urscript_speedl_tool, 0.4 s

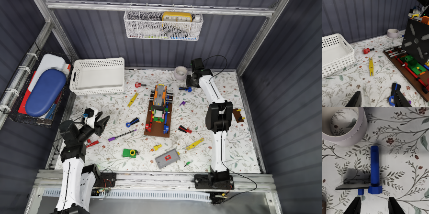R 214 895 667, 0 89 45, 100 4 -8, 36. L -268 779 377, 51 24 83, 85 0 -53, 42. Camera 981, 1 88 48, 100 -2 0

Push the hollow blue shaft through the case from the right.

speedl(in_tool([0.003, 0.004, 0.026, 0.00, -0.01, -0.01]), a=5) # right
rq_move(154) # right
speedl(in_tool([0.000, 0.000, 0.000, 0.00, 0.00, 0.00]), a=5) # left
rq_move(138) # left
